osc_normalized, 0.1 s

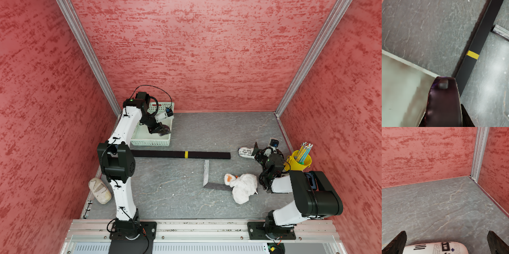R 377 -346 132, 96 -21 -18, -22 -98 -3, 94. L 439 201 197, 19 -45 -87, -93 -37 -1, 30. Camera -118 47 899, 63 0 -78, 0 -100 0

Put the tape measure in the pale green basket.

[0.000, 0.000, 0.000, 0.000, 0.000, 0.000, -1.00, 0.119, 0.075, -0.020, -0.020, -0.001, 0.174, 1.00]
